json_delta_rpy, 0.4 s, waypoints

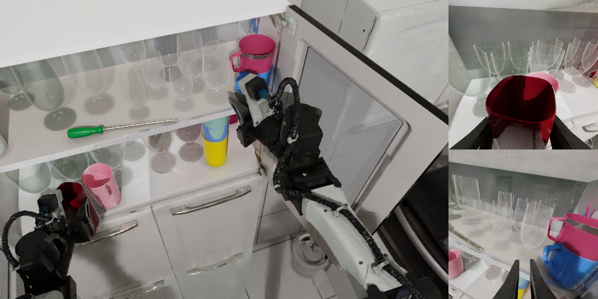R 447 -203 372, 95 30 1, 29 -94 18, 14. L 459 204 146, 96 -22 -17, -22 -97 2, 62. Camera -30 -9 866, 58 -20 -79, -33 -94 0

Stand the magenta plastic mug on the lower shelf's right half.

{"right": {"position": {"x": 19.9, "y": -16.3, "z": 9.4}, "rotation": {"roll": 1.6, "pitch": -0.8, "yaw": -7.6}, "grip": 0.14}, "left": {"position": {"x": 22.8, "y": 26.9, "z": 24.4}, "rotation": {"roll": -0.3, "pitch": -6.2, "yaw": 9.7}, "grip": 0.59}}
